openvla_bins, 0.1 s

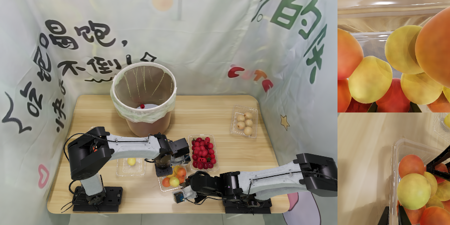R 60 310 826, -63 24 74, -25 -96 11, 13. L -25 253 870, -1 55 83, 19 82 -54, 33. Camera 898, 1 -54 -84

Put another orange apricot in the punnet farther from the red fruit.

128 128 128 128 128 128 26 127 118 113 128 127 129 77
